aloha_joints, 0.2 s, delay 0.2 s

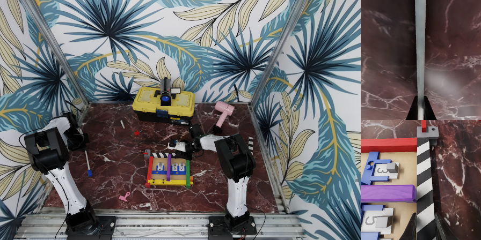R joints 21 115 63 -17 -41 -60, 333 -54 25, 0 71 -70, 100 -1 -1, 22. L joints 23 124 92 -60 1 -5, 365 456 20, -5 -3 -100, 46 -89 0, 6. Camera -109 -63 898, 62 -1 -79, 0 -100 2
[0.399, 2.170, 1.601, -1.043, 0.014, -0.092, 0.07, 0.374, 1.999, 1.105, -0.301, -0.711, -1.049, 0.24]

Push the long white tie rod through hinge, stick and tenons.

[0.313, 2.060, 1.526, -1.042, 0.003, 0.214, 0.00, 0.381, 2.001, 1.104, -0.297, -0.708, -1.051, 0.10]
